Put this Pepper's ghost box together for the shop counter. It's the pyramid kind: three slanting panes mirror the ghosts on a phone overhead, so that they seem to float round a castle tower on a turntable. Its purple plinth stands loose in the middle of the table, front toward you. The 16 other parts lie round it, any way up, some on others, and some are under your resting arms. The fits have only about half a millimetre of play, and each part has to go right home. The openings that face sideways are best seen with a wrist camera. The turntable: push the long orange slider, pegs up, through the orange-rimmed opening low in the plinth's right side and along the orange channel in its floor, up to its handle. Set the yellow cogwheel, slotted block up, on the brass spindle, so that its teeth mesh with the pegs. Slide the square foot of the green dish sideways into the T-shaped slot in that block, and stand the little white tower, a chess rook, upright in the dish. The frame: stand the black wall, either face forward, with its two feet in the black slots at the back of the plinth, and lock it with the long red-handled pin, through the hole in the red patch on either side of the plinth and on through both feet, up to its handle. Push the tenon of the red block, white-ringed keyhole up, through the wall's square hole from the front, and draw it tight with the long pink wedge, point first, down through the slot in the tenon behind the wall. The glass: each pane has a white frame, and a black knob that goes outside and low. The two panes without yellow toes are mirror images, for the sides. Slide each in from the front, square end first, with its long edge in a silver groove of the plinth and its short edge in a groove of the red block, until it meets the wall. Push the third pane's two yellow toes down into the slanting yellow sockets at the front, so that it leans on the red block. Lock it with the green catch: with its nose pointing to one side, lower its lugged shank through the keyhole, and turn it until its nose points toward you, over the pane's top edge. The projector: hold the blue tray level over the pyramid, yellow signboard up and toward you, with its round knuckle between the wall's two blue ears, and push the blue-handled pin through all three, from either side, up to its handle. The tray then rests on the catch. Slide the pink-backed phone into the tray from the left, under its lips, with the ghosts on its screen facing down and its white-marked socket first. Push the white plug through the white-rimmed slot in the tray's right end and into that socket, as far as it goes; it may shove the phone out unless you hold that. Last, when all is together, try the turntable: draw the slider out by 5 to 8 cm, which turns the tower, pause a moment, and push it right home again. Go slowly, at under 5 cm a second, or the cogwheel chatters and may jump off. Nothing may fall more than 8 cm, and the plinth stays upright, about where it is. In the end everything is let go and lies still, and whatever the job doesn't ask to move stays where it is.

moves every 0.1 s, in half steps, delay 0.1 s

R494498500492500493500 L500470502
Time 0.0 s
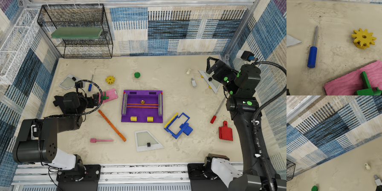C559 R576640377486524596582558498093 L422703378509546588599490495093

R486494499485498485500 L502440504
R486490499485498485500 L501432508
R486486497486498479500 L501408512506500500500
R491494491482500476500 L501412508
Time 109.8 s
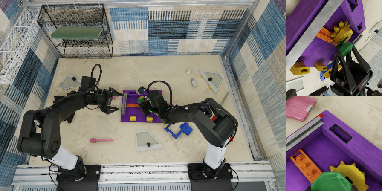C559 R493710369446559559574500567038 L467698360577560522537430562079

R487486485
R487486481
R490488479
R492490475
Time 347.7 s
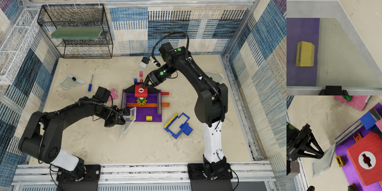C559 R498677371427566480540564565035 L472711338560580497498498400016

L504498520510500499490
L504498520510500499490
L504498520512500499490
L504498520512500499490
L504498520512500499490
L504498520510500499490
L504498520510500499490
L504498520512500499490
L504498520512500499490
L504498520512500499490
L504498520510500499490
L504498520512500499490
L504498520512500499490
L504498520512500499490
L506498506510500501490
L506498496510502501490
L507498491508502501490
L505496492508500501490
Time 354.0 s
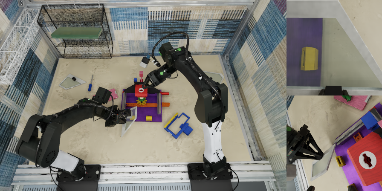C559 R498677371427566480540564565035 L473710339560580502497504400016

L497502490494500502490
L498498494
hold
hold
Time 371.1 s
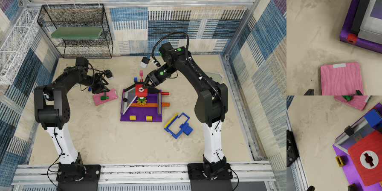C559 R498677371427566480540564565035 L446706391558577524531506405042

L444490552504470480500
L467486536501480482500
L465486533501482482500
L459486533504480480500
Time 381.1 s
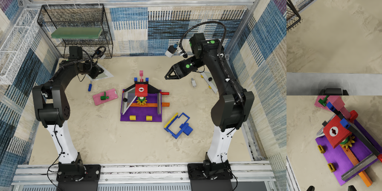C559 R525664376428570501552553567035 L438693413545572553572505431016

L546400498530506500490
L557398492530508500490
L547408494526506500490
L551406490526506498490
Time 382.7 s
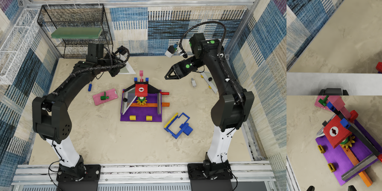C559 R525664376428570501552553567035 L473669402559556557555524420016

L548434448515510485490
L555440434513514485490
L548442446513512485490
L547440443513512485490
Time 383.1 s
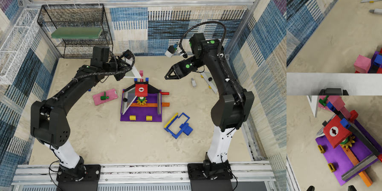C559 R525664376428570501552553567035 L483666393565554553549523416016

L545442439511514485490
L552444426509516483490
L543442441511514485490
L539454439509514485490
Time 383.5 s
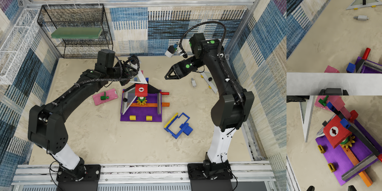C559 R525664376428570501552553567035 L490665384570552548544522413016

L537468437509514489490
L542484423505516490490
L533476438507514491490
L526484444507512492490
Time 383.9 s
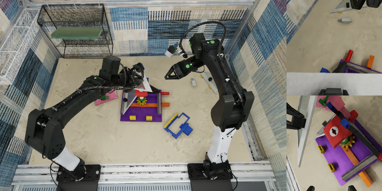C559 R525664376428570501552553567035 L497668374574553542537520409016

L520494447506512494490
L523510438504514498490
L518500449506512496490
L514502451508512499490
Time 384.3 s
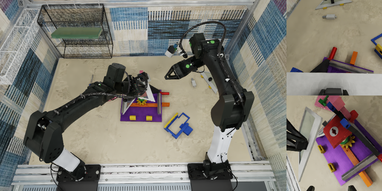C559 R525664376428570501552553567035 L501674366575556534530517406016

L510502451510512499490
L515512439508514501490
L512502453508510499490
L508506454508510501490
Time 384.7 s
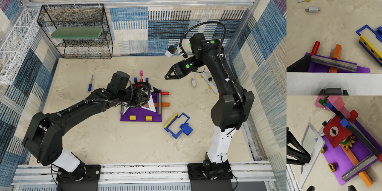C559 R525664376428570501552553567035 L503682357575560527522515404016

L506508452510510501490
L507518440510514503490
L506508454508512501490
L501508456508510501490
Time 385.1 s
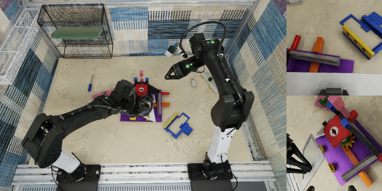C559 R525664376428570501552553567035 L504689347573565520515514402016

L497512456508510503490
L497528440504512504490
L498516454504508502490
L493518459502504504490
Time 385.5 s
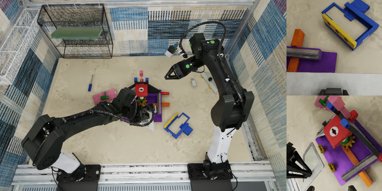C559 R525664376428570501552553567035 L504697339571569514508512401016

L491520461502502506490
L486534451497500510490
L489524461498500506490
L489530465496498506490
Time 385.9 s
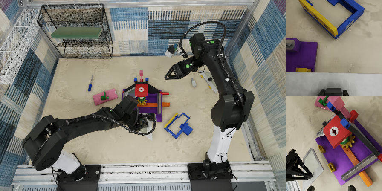C559 R525664376428570501552553567035 L503705331566575509503509400016

L490532473494498506490
L490542469490500505490
L494534477492500503490
L497534484494498502490
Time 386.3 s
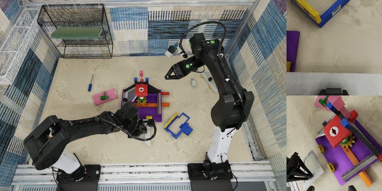C559 R525664376428570501552553567035 L501711326561579505502504400016

L501526488496500500490
L503526490496500498490
L501522492
L502514494
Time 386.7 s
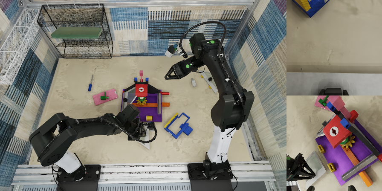C559 R525664376428570501552553567035 L500717324559581502501502400016

L502510494
L504508496
L502510496
L502512496
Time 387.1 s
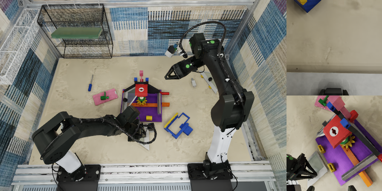C559 R525664376428570501552553567035 L500720324559581502501502400016

L502512498
L502506496
hold
L498502496
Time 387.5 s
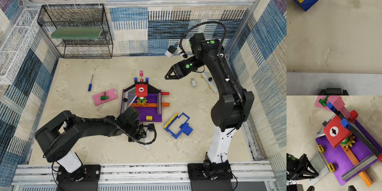C559 R525664376428570501552553567035 L501721324560580502501502400016

L496502496
L496502496
L496502496
L496502496
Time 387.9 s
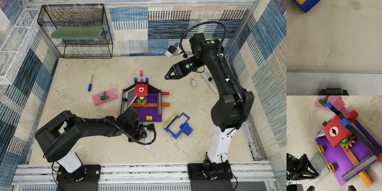C559 R525664376428570501552553567035 L501721324561579502502502400016

L494500498
L494500498
L494502498
L494502498
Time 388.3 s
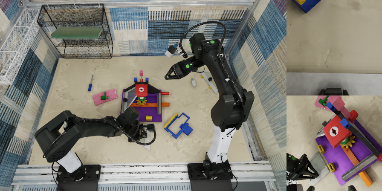C559 R525664376428570501552553567035 L501721324561579502502502400016

L496502498
L496502496
L496502496496500502518
L496502498496498502518
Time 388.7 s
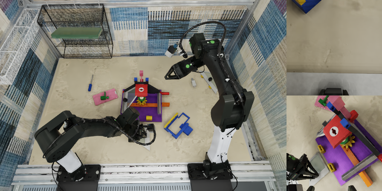C559 R525664376428570501552553567035 L501721324562579503502502400017

L496502498498498502515
L506494502
L508490507
L508490507
